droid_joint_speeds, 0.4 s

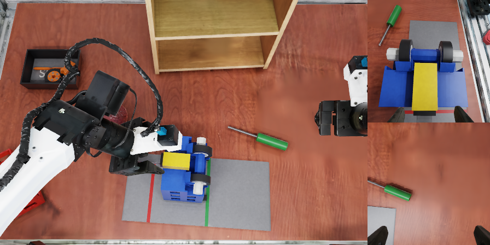R joints -1 74 70 -62 -1 -2, 295 -308 203, 39 1 -92, 2 -100 -1, 93. L joints -28 83 64 -53 39 58, 219 69 174, -8 -67 -74, -100 7 6, 53. Camera 22 22 855, 37 0 -93, 0 -100 0

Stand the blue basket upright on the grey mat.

[0.01, 0.00, 0.00, 0.00, 0.01, 0.00, 0.00, 0.00, 0.00, 0.01, 0.00, 0.00, 0.00, 0.45]
